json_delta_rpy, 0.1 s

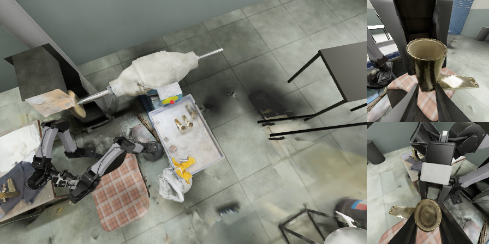R -238 107 231, 13 85 -52, 99 -16 -3, 37. L -231 126 183, -39 -88 -26, -92 40 1, 33. Camera -254 -538 1336, 30 -3 -95, -7 -100 1

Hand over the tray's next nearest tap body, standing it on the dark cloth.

{"right": {"rotation": {"roll": -0.1, "pitch": 0.1, "yaw": 0.2}, "grip": 0.00}, "left": {"position": {"x": 0.0, "y": 0.3, "z": -0.4}, "rotation": {"roll": 0.0, "pitch": 0.0, "yaw": -0.2}, "grip": 0.00}}
